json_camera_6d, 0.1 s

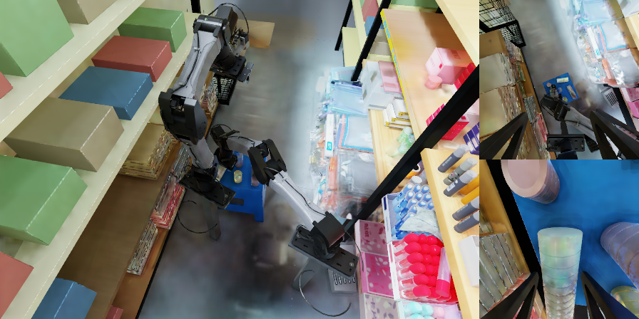R -82 30 1267, -17 45 87, 90 43 -5, 65. L -15 -289 902, 26 20 94, 86 40 -33, 92. Camera 1321, 0 -61 -79
{"right": {"position": [-0.082, 0.030, 1.267], "rotation": [0.397, -0.780, 0.484, 0.902, 0.429, -0.047], "gripper": 0.065}, "left": {"position": [-0.015, -0.289, 0.902], "rotation": [0.444, -0.894, 0.066, 0.856, 0.401, -0.326], "gripper": 0.092}}

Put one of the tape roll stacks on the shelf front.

{"right": {"position": [-0.078, 0.035, 1.271], "rotation": [0.395, -0.777, 0.491, 0.905, 0.420, -0.063], "gripper": 0.064}, "left": {"position": [-0.015, -0.288, 0.902], "rotation": [0.444, -0.894, 0.066, 0.856, 0.401, -0.326], "gripper": 0.092}}
